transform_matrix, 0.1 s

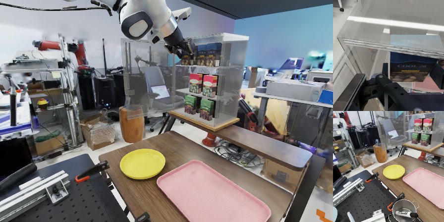R 790 205 433, 79 16 -60, 20 -98 0, 64. Camera 230 -364 427, 58 75 -32, 79 -61 0
matrix: 0.585 0.201 0.786 0.790 0.123 -0.980 0.160 0.205 0.802 0.003 -0.598 0.433; gripper: 0.064

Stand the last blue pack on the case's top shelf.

matrix: 0.584 0.201 0.787 0.791 0.125 -0.980 0.158 0.204 0.802 0.006 -0.597 0.435; gripper: 0.065
